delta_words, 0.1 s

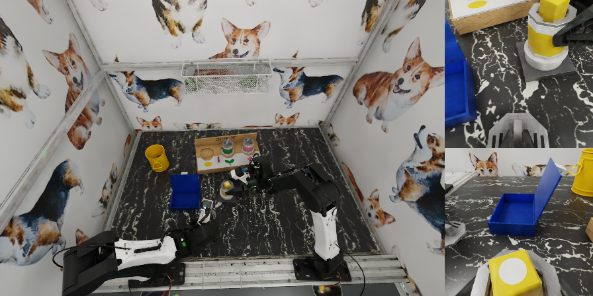R 9 809 443, -97 21 -14, -14 0 99, 54. L -67 819 321, 21 53 82, 97 3 -26, 8. Camera 878, -1 77 64, 100 1 0

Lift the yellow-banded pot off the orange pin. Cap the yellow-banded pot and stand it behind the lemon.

R right 2 up 29 near 2 tipnear 1 close 12 L left 13 up 42 away 7 tipnear 2 cw 13 tipleft 1 close 8
